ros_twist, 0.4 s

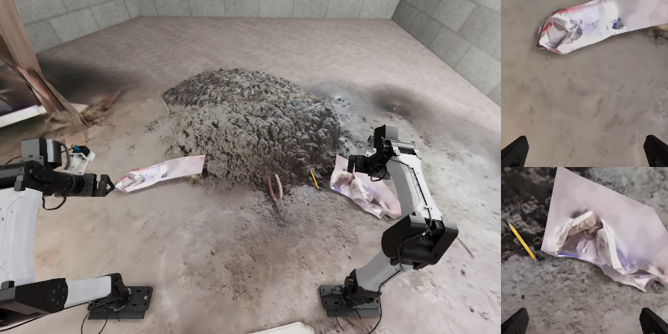R 393 -487 229, 40 -14 -91, -27 -96 3, 95. L 275 450 297, 46 1 -89, 2 -100 0, 95. Camera -94 -36 872, 62 -2 -79, -1 -100 1

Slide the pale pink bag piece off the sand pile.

right_twist: {linear: {x: 0.196, y: -0.070, z: -0.128}, angular: {x: -0.01, y: 0.05, z: -0.48}}
right_gripper: {position: 0.095}
left_twist: {linear: {x: 0.000, y: 0.000, z: 0.000}, angular: {x: 0.00, y: 0.00, z: 0.00}}
left_gripper: {position: 0.095}
